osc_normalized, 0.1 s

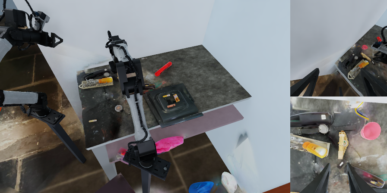R 388 55 96, 19 26 -95, 76 -65 -3, 39. L 277 350 312, 84 -2 -54, -1 -100 2, 94. Camera -246 -417 806, 58 27 -77, 42 -91 0

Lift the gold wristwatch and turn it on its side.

[-0.004, -0.001, -0.015, -0.005, 0.002, 0.005, 0.17, 0.000, 0.000, 0.000, 0.000, 0.000, 0.000, -1.00]
